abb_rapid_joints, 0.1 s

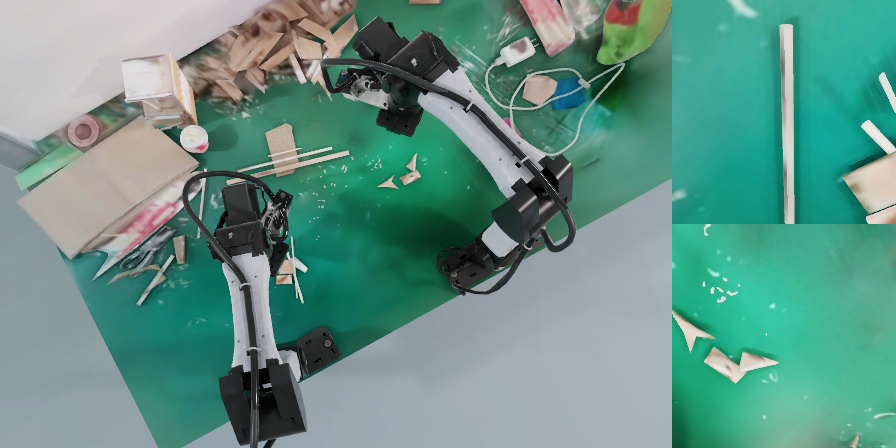R joints 13 98 96 -89 1 -28, 294 -164 190, -1 0 -100, 66 -75 0, 40. L joints -16 81 52 -62 1 38, 213 166 68, 0 -1 -100, -81 -58 1, 22. Camera 87 71 1225, 9 -5 -99, -48 -88 0
T_ROB_R: MoveAbsJ [12.8,98.3,96.4,-89.0,0.5,-28.1], vmax, fine, tool0;
T_ROB_R: g_MoveTo 39.7;
T_ROB_L: MoveAbsJ [-16.4,80.9,52.4,-61.8,0.8,37.9], vmax, fine, tool0;
T_ROB_L: g_MoveTo 21.9;

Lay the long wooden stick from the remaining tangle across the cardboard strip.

T_ROB_R: g_MoveTo 40.2;
T_ROB_L: MoveAbsJ [-17.5,85.0,46.5,-53.0,0.6,36.6], vmax, fine, tool0;
T_ROB_L: g_MoveTo 21.4;
